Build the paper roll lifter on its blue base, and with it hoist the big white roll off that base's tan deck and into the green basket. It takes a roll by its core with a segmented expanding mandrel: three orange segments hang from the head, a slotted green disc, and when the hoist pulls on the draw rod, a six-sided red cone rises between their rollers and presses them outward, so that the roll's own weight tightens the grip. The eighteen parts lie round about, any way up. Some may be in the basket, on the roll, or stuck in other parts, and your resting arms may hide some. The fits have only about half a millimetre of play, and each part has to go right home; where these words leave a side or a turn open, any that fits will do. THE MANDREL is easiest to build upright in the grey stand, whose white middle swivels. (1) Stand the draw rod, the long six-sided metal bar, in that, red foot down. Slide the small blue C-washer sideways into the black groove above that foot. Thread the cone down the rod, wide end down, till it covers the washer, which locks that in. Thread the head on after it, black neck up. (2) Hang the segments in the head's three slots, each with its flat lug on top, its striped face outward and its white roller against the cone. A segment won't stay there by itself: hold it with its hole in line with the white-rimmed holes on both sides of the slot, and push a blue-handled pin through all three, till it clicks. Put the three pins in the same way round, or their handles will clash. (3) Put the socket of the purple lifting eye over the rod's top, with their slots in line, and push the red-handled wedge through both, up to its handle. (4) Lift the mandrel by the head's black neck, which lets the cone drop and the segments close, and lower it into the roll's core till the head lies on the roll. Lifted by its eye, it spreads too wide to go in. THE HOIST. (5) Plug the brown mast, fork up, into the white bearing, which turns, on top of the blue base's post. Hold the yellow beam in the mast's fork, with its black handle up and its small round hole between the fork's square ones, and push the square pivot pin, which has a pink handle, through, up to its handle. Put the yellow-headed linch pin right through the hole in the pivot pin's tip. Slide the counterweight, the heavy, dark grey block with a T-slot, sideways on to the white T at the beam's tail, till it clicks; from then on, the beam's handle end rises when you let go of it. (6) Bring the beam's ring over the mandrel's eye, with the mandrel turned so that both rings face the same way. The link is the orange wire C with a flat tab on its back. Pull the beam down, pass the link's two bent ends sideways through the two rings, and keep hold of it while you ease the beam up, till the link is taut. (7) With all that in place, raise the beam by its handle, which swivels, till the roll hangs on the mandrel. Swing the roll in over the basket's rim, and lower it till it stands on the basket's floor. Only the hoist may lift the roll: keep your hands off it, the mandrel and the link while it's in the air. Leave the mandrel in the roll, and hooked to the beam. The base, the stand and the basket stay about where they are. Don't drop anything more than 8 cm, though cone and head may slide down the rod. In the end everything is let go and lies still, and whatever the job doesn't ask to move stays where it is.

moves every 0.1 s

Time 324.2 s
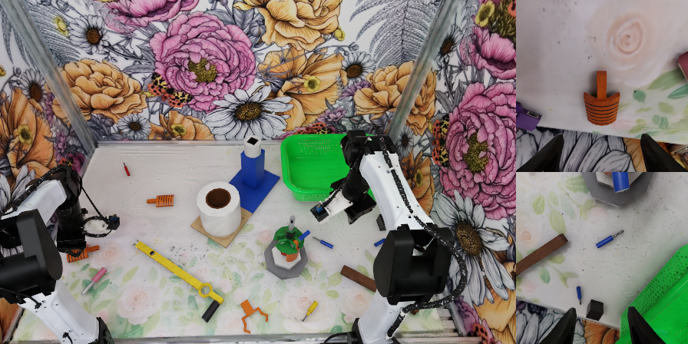C550 R563681360499600500453499588049 L375708351476597492531499405073

hold
hold
L495507509504500501500
L491514515507501503500
L491514515507501503500
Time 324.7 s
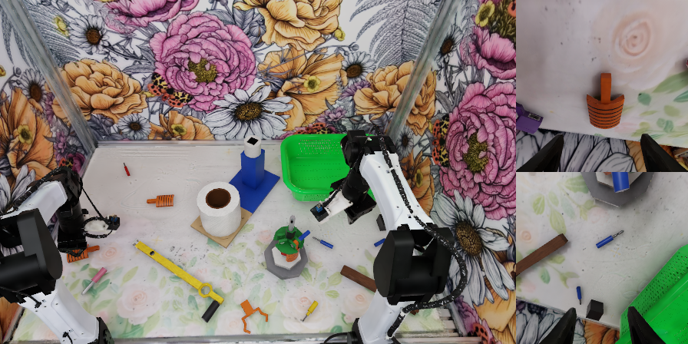C550 R563681360499600500453499588049 L375709352475597493530501405073

L492516510505500502500
L493515506503500501500
L493516502
L495512502
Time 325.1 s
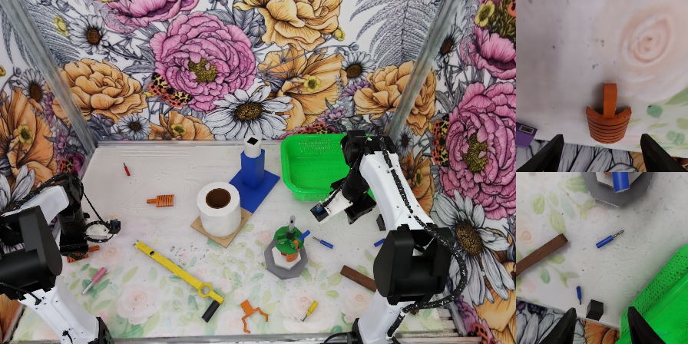C550 R563681360499600500453499588049 L373715351475597493530501405073

L496510502501500501500
L496508502
L497509501501500500500
L497509499
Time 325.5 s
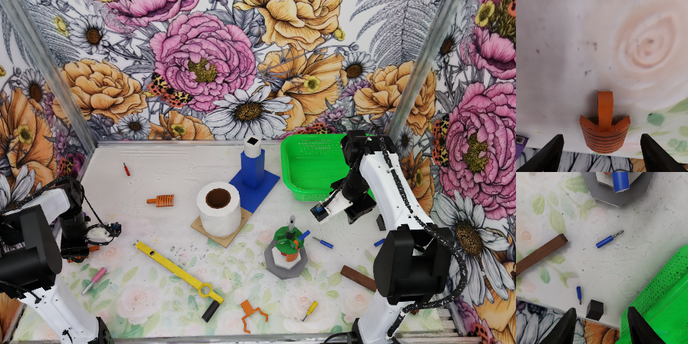C550 R563681360499600500453499588049 L373718351475597493530501405073

L496506501501499500500
L497506500500499500500
L498506500
L498504500
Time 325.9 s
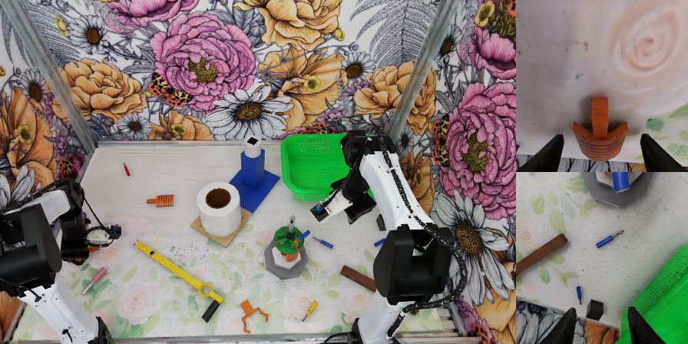C550 R563681360499600500453499588049 L373720350476597491531499405073

L498503501
L497501502
L497501503
L498501503
L498501503
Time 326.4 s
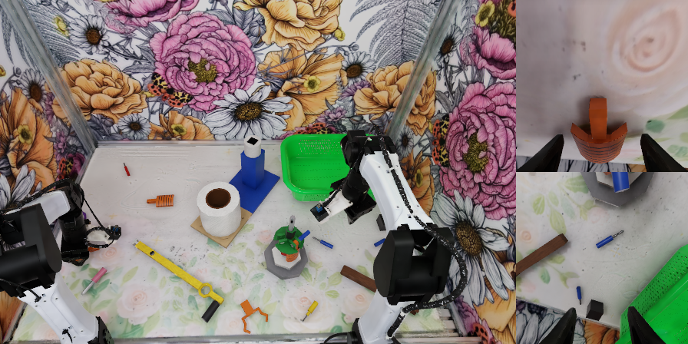C550 R563681360499600500453499588049 L373720349476597491531499405073

L498501502
hold
hold
hold
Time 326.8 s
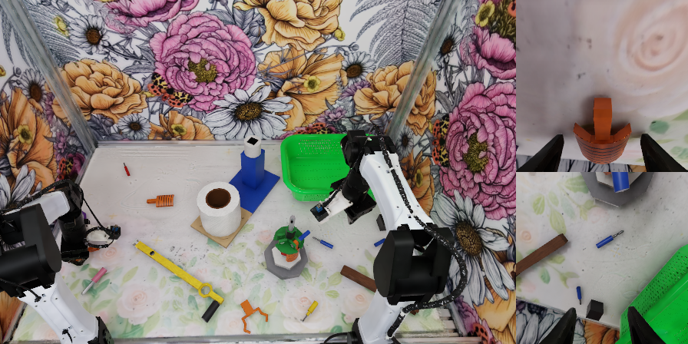C550 R563681360499600500453499588049 L372720350475597492531500405073

hold
L501500500499501500460
L501500500499500500460
L501500500499500500460
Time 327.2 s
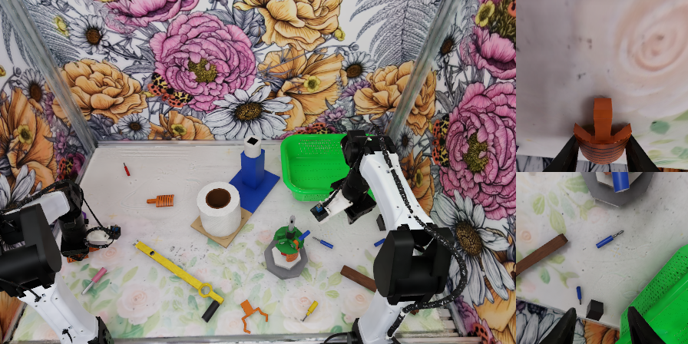C550 R563681360499600500453499588049 L372720350475597492531500405043

L501500500499500500460
L501500500500500500460
L501500500499500500460
hold
hold
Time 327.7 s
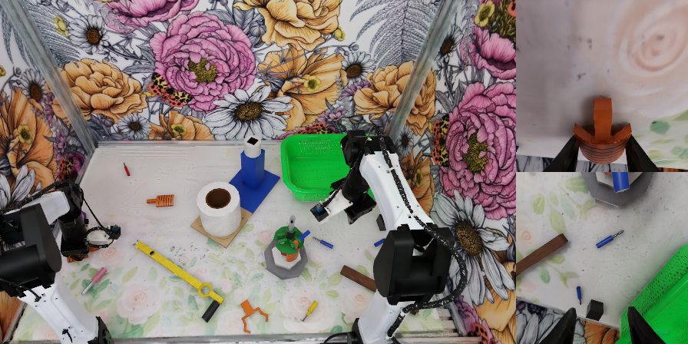C550 R563681360499600500453499588049 L372720350475597492531500405043

hold
hold
hold
R497500502501504506491
R493501504503509512491
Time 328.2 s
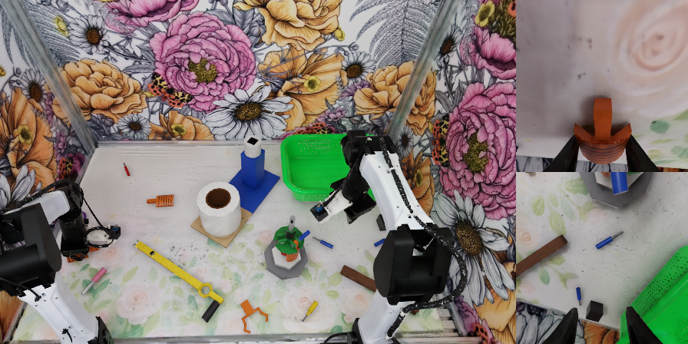C550 R562681360497600500454498589044 L372720350475597492531500405043

R495504503502514515495
R498505503503517516500
R501503503503518516500
R503502503504519517500
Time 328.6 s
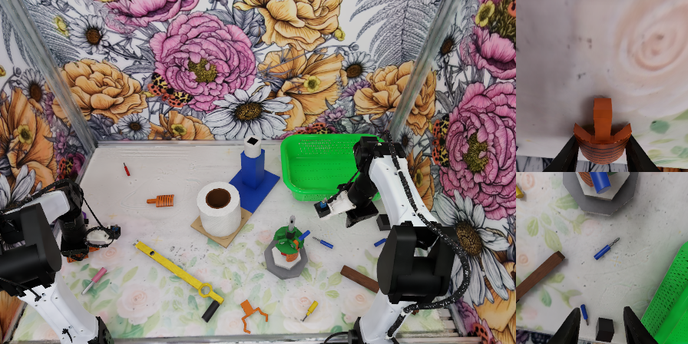C550 R563685360485599499468496595041 L372720350475597492531500405043

R503500503505519517500
R503499503506520517500
R503499504507520517500
R503500505507520518500
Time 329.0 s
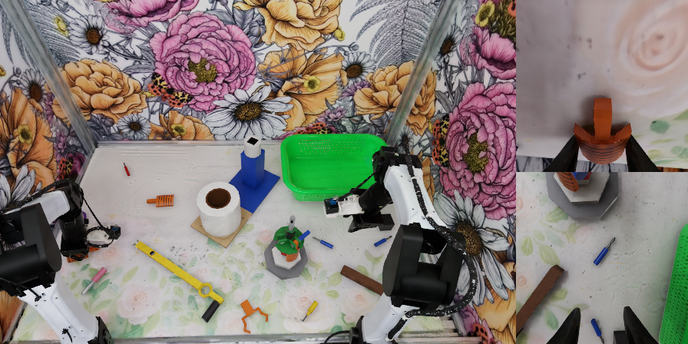C550 R567690359468595504492493599041 L372720350475597492531500405043

R504501506508519518500
R504501508508519518500
R504502508509519517500
R504502509510519517500
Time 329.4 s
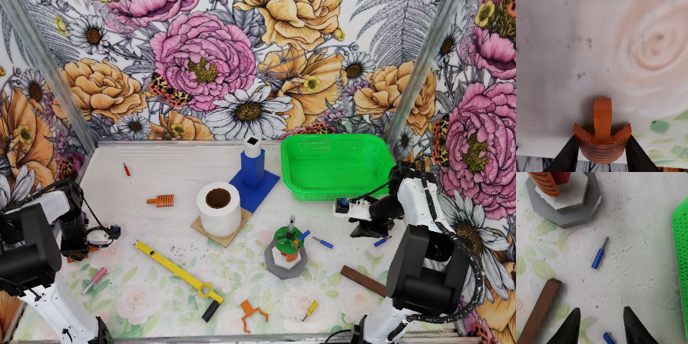C550 R570694358457589512511493599041 L372720350475597492531500405043

R505505507510519517500
R506506506510518517500
R505509502508518516500
R503510499507517515500
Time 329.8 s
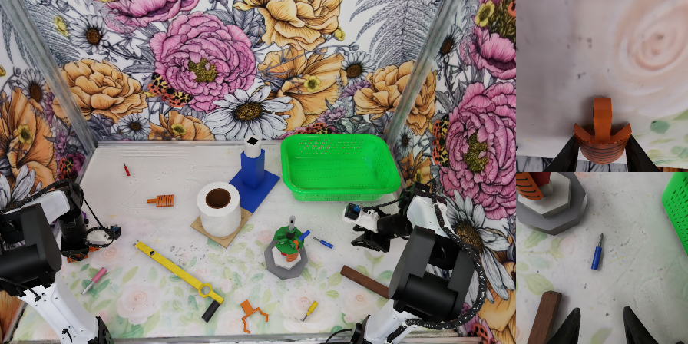C550 R573702355446581523534495594041 L372720350475597492531500405043

R502509500507515513500
R502507502507514512500
R503506505507513509500
R502505506507511507500
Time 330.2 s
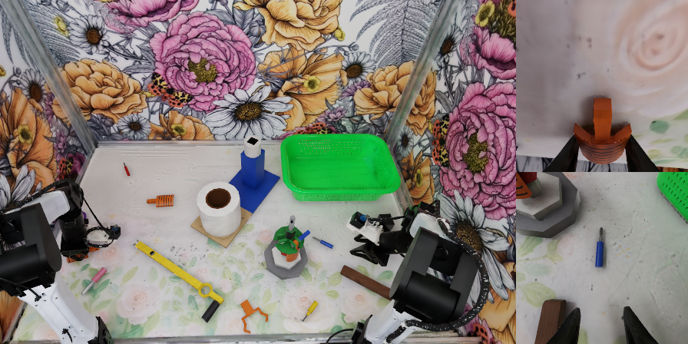C550 R574708352442575530546500589041 L372720350475597492531500405043

R502501507507508504500
R498497507506505503500
R496494507505503503500
R493494505504501503500
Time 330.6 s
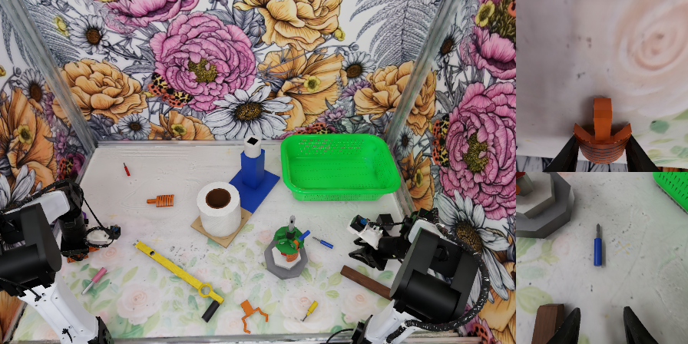C550 R574712351442574534552501586041 L372720350475597491531500405043

R492494503503501503500
R491494502503500503500
R489494501502499503500
R490493502503499503500
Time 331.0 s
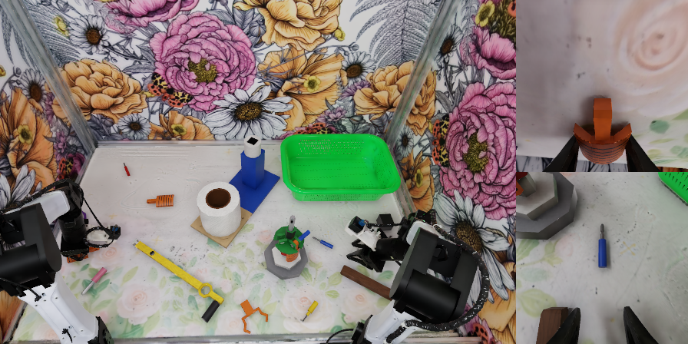C550 R572713350441573533551503586041 L372720350475597491531500405043

R493492503503500502500
R495492504504500502500
R496491505504500502500
R496491505504500502500
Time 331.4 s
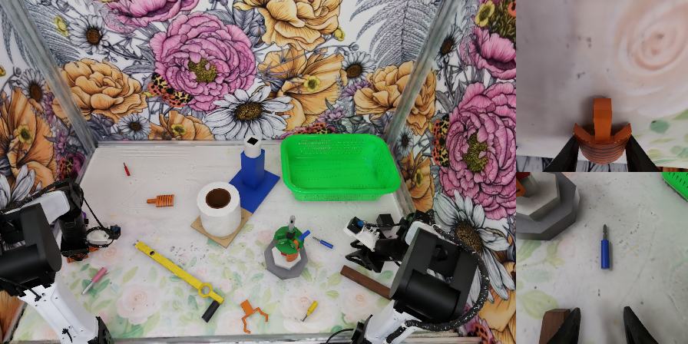C550 R571713350440573532551504586041 L372720350475597491531500405043

R496491505504500502500
R497492505504500501500
R498494503503501501500
R499497502
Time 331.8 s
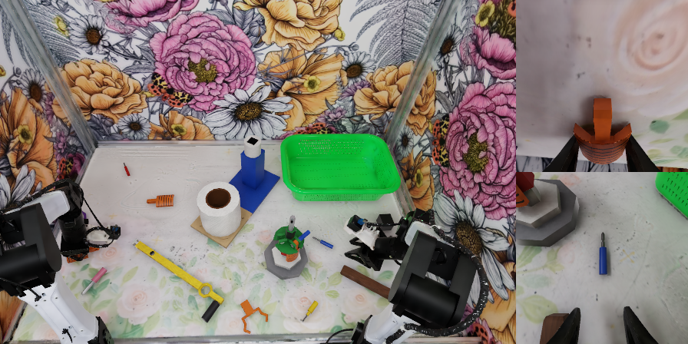C550 R571711351439572535551501586041 L372720350475597491531500405043

hold
hold
hold
hold
R501505510503501497500
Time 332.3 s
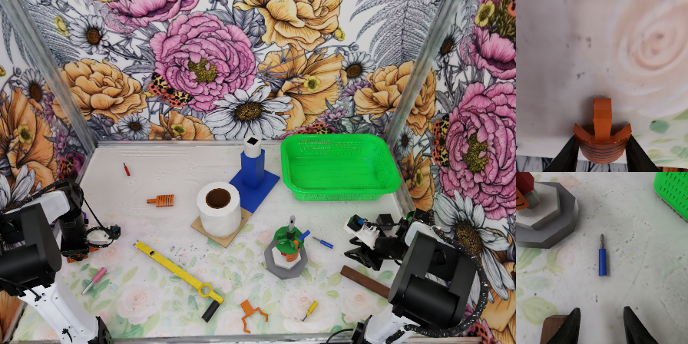C550 R570711351439571536552501585041 L372720350475596491531500405043

R502509521506502495500
R496513523505501496500
R492515522504501497500
R494514515
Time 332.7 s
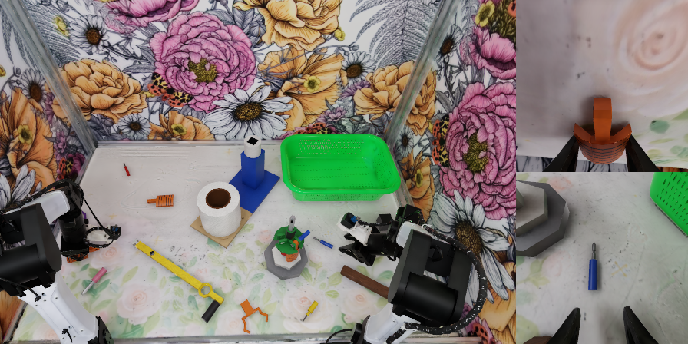C550 R567713356440570539551496586041 L372720350475596491531500405043

R494514509499502499500
R495513507499502499500
R494514504498501500500
R496513503
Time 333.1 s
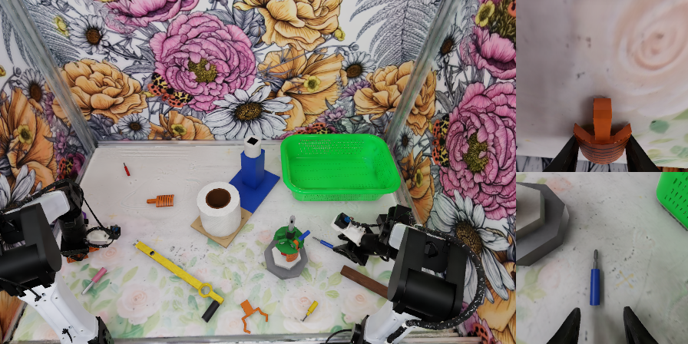C550 R564716357439570538551497586041 L372720350475596491531499405043

R498511503497501499500
R498510502
R497511501497500499500
R497512500497500499500
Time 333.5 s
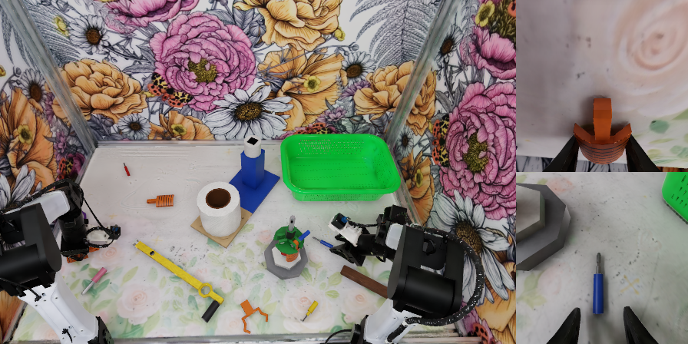C550 R562717358439569538551498586041 L372720350475596491531499405043

R498511499497500499500
R498510498497500499500
R500508499
R501507500
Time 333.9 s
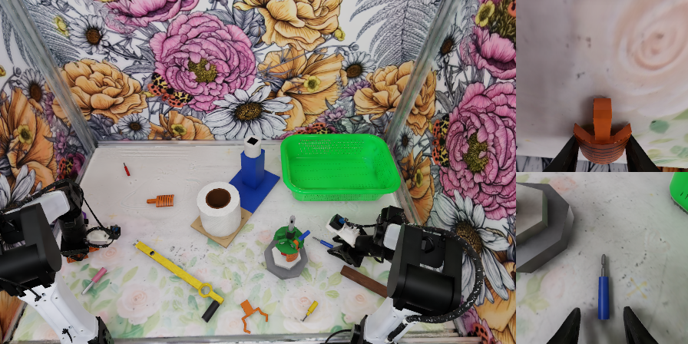C550 R560718357438570536550501586041 L372720350475596491531499405043

R502507501
R503507501
R503507501
R503506501
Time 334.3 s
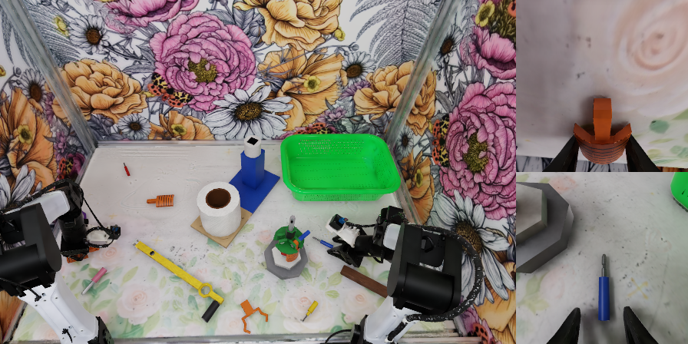C550 R560719357438570535550501586041 L372720350475596491531499405043

R503505501
R503503501
R503502501
R502501501
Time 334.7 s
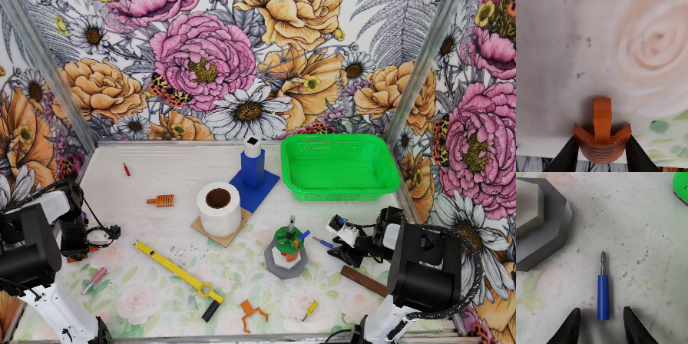C550 R561720357438571535551501586041 L372720350475596491531499405043

hold
hold
hold
R500500501500500500460
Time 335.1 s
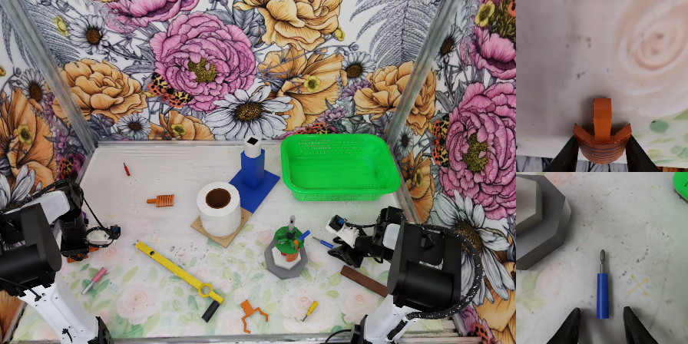C550 R561720357439571535551501586030 L372720350475596491531499405043

R500500501500500500460
R500499501500500500481
R500499501500500500491
R500499501500500500491
R500499501500500500491
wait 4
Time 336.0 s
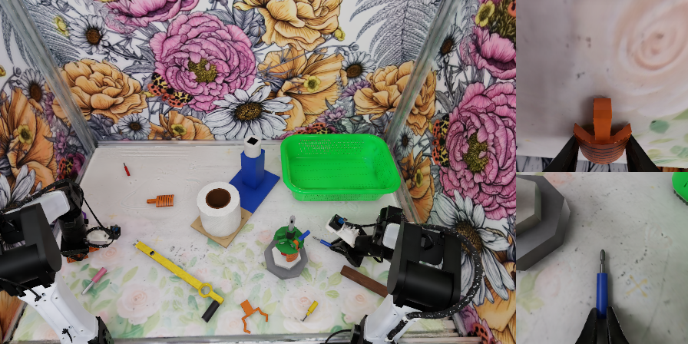C550 R561720357439571535551501586010 L372720350475596491531499405043

hold
R498500493497500501491 L501489498499500499490
R495500487493500502491 L502479496497500499490
R497491492495500502491 L502473496
R500481499498500501491 L500470500501499500490
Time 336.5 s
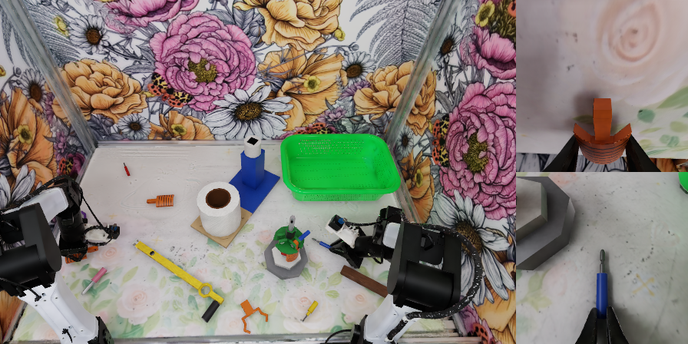C550 R560720356438572532551505586010 L373718348477596487531495405043

R501477501 L502470501
R501475500 L503467501504499501490
R499476496499500500491 L506467497504499502490
R499477494497500500491 L508469491504499502490
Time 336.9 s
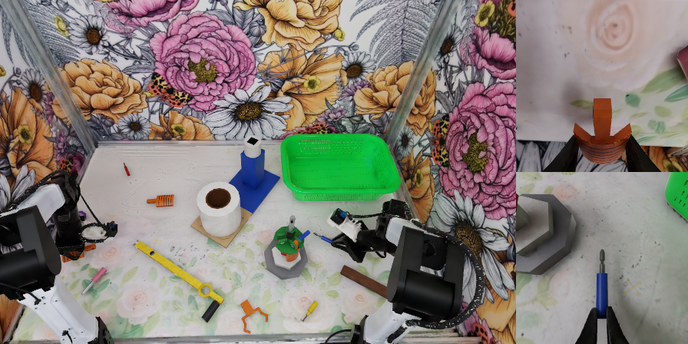C550 R561713357438572532551505586010 L374712346478596486532493405043

R499476496496501500491 L512471491508499501490
R498475496495501500491 L513474493511498501490
R497472495493501500491 L524479497516496499490
R496469494492501500491 L533483503520496496490
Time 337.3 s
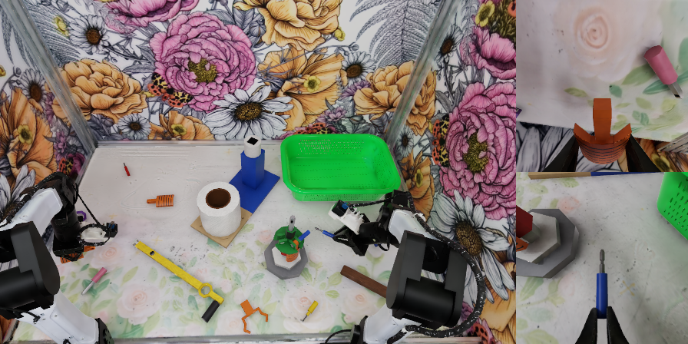C550 R561706358439573530551508586010 L379706343477597492533500406043

R496465493491501500491 L540487514523496494490
R495462491490501500491 L542487525525496492490
R495468490490501500491 L535489528523496492490
R495465490491502499491 L535488530523496491490
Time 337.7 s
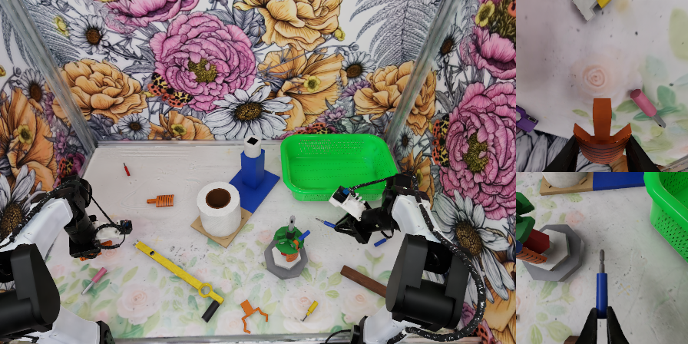C550 R560696360439575526552512585010 L390704345482598506534511407043

R494461489491502498491 L536487530523496490490
R495457491492502497491 L538485530523496489490
R496454490493503496491 L541483531523497487490
R496455487492505494491 L542481531523497486490
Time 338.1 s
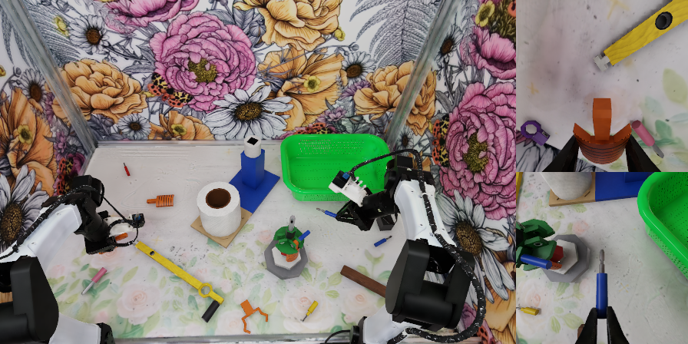C550 R559682361443579523554515583010 L402703351492597521538522410043

R497458486491505493491 L541480530522498486490
R495458485491507491491 L543478528521498484490
R494460484491510489491 L545476527521499483490
R493465483491511488491 L545475526520499483490
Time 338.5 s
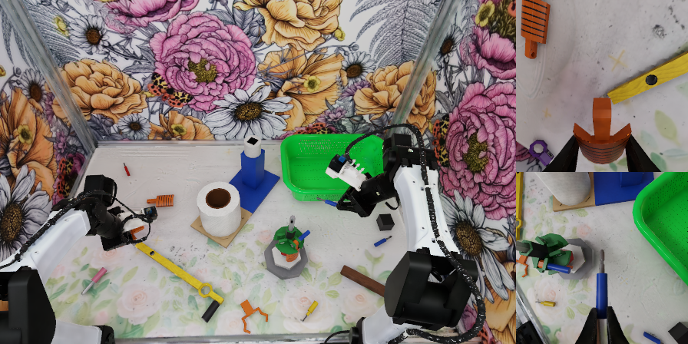C550 R556669360451585521559514580010 L414701355503595532541528413043

R489466483492513486491 L547473524520500482490
R486466483494515485491 L548471523519501480490
R485468485496515485491 L547470521519501480490
R483470485499517487491 L548467519518502479490
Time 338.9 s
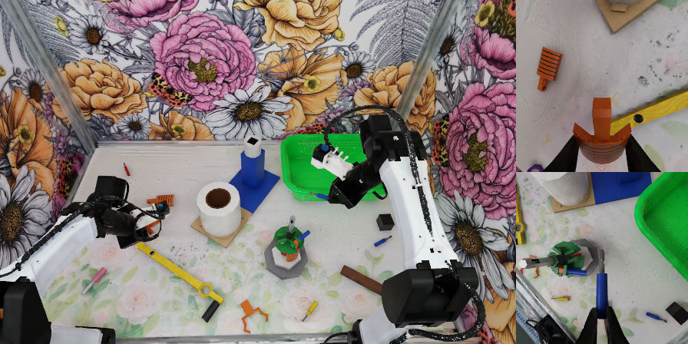C550 R549658357465591521567509574010 L427698358517590541544530416043

R483472487502519488491 L550465517518503479490
R482475488503520489491 L549464516517503479490
R482474490507521491491 L550463513516504478490
R482473492509523493491 L550461510515505477490
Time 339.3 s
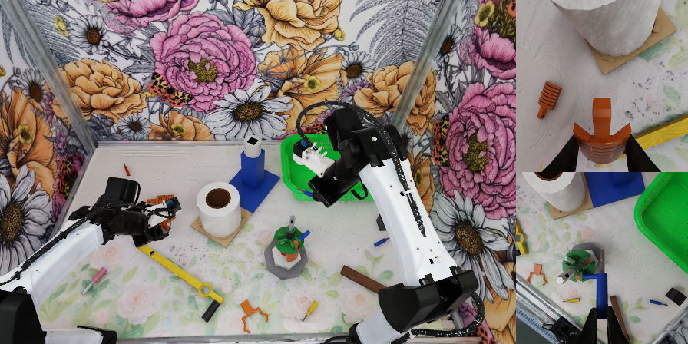C550 R538651353477594527576500565010 L440695359531583546546529416043

R483475493510523494491 L549460509515505477490
R482473494513523498491 L550459505514506476490
R480474496515523501491 L551458503513507476490
R482477498515522502491 L548458501513507477490
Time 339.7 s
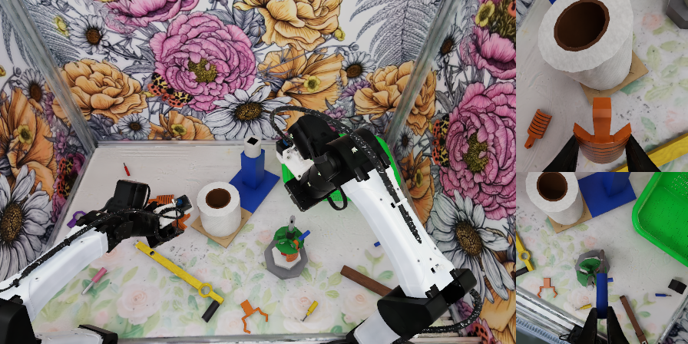C550 R528645349485592537584493554010 L452690357547575547546524415043

R481473496517522506491 L548457499512508477490
R479470495519523509491 L548456497511508476490
R481472496518521510491 L543457497511508478490
R480472493520522513491 L544456494511509477490
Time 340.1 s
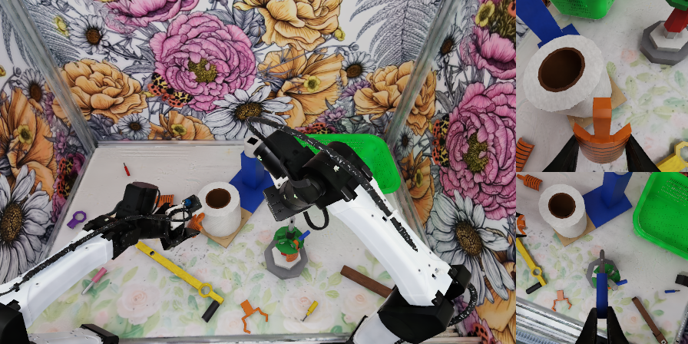C550 R518641343487587548591491541010 L464686354560567544544518412043

R480473491521523516491 L545454492511510476490
R484476493519520515491 L540455493511509478490
R485480490517519517491 L539453493510509477490
R483483488516517519491 L539452492510510477490
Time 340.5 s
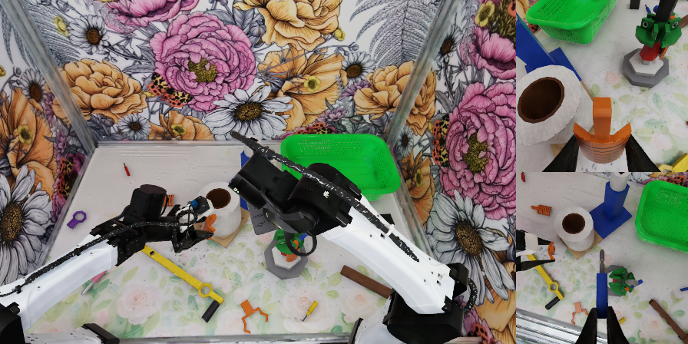C550 R511638337485580558595496530010 L473683351570559540541513410043

R482485485516516519491 L539452490510511477490
R485495483514512517491 L539452489511511477490
R492505485511511513491 L538452490512511476490
R496514484509508510491 L538452490513511476490
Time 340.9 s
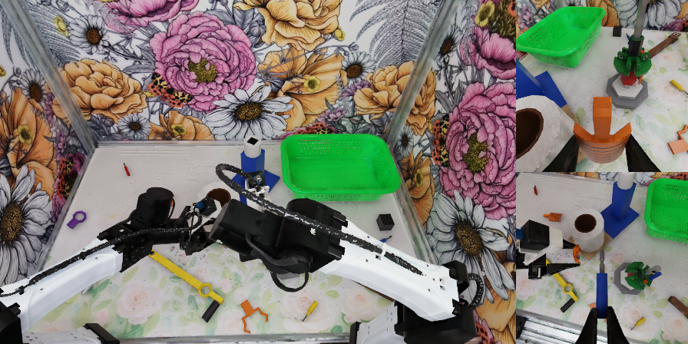C550 R505643326482574564597503524010 L484677347582546534534508406043

R497508490508507509491 L532455493512510479490
R502512494508506507491 L532465494511508481490
R507517498508506505491 L534474495510507483490
R511526496508505502491 L537482493509508484490
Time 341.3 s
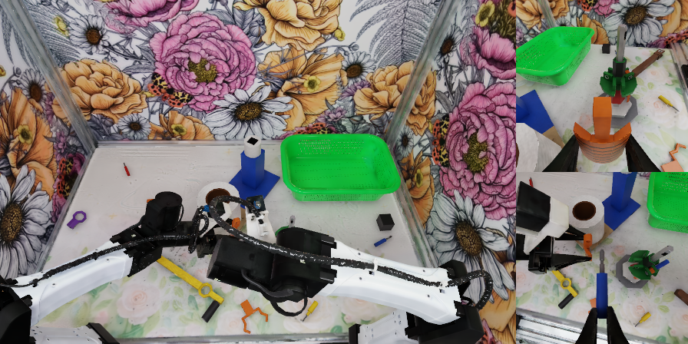C550 R505652320484574565597501522010 L493677344588538528528506404043

R508517499508504502491 L530480496509506485490
R510518501508504501491 L524485501508504486490
R513520503508504500491 L521491504508502488490
R519527502508503498491 L522501505507502490490
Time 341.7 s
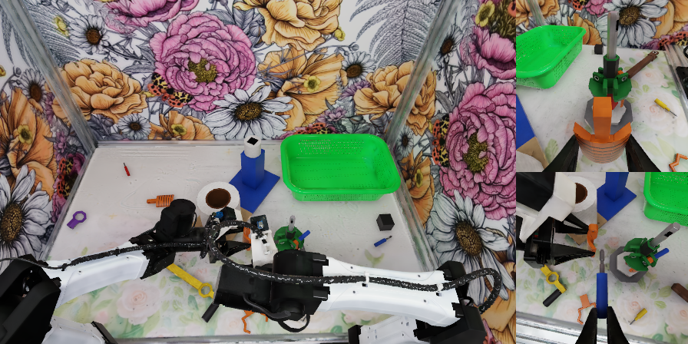C550 R509663317489574566598495522010 L499684343590536524525502403043

R515519503507502499491 L519498504507502491490
R515519504508502499491 L516495506508501491490
R517521504508502498491 L515491508509501490490
R521526504508502496491 L516495508509501491490
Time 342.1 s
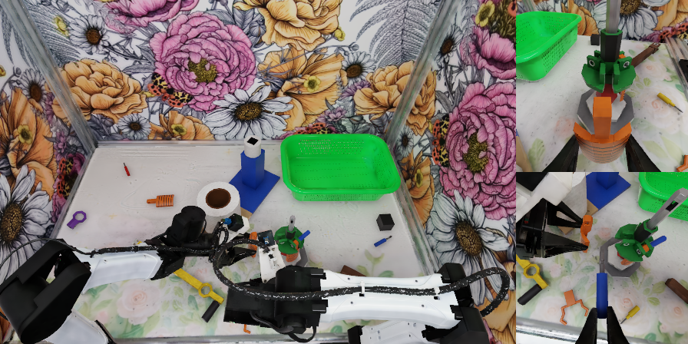C550 R514672316493574567597489522010 L502692343590538522524499403043

R522526505508501496491 L516502506508500492490
R520522506508501497491 L516503504507500493490
R514512507508501500491 L514493504508500492490
R511509509508500500491 L517485507508501491490
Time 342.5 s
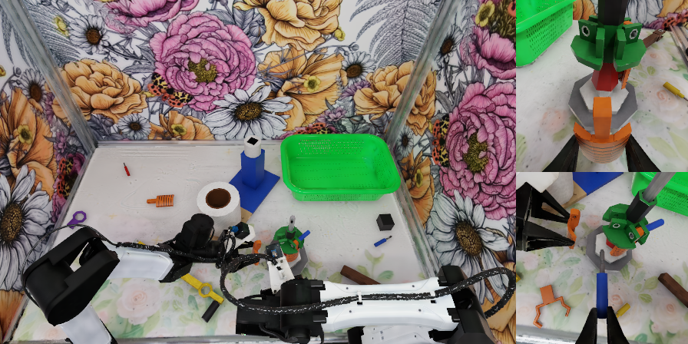C550 R521683315499574567596481521010 L505703343588542520524496403043

R510508510508500500491 L520480508509502490490
R510508510507499499491 L521479508508502490490
R507505512507499499491 L522476506509503490490
R505503514507498500491 L522471506510503490490
